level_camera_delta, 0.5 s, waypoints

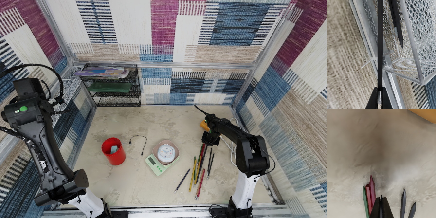R 310 843 456, 1 100 4, 91 1 -41, 5. L -508 445 334, -77 60 22, 52 79 -32, 5. Camera 872, 2 74 67, 100 -2 0

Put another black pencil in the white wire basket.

R506487497495500501495 L495525564511495495495
